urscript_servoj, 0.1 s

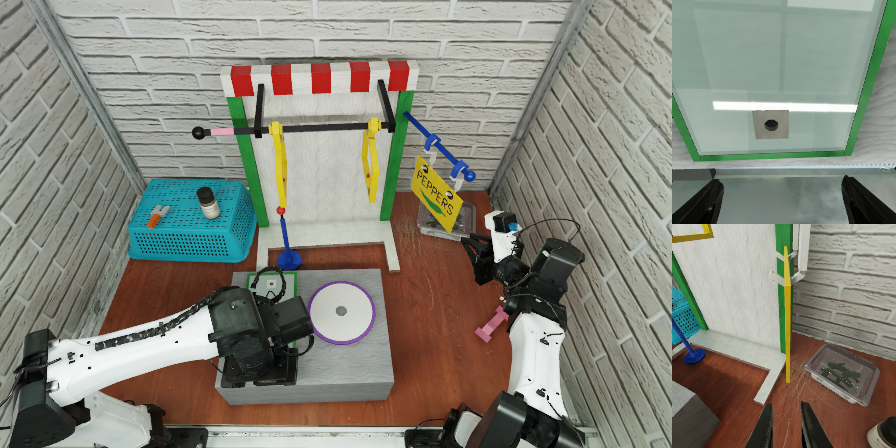R joints -29 66 45 -3 -53 -20, 350 -345 268, 87 43 -26, 45 -89 0, 19. L joints -66 85 75 -80 3 -69, 93 71 172, -6 -4 -100, 5 -100 3, 82. Camera -115 -57 903, 62 0 -78, 0 -100 1
servoj([-0.5144, 1.1507, 0.7874, -0.0591, -0.9336, -0.3507]) # right
rq_move(201) # right
servoj([-1.1484, 1.4840, 1.3114, -1.3894, 0.0606, -1.1999]) # left
rq_move(24) # left

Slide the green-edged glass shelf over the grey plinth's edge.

rq_move(197) # right
servoj([-1.1489, 1.4914, 1.3223, -1.4182, 0.0614, -1.2073]) # left
rq_move(21) # left
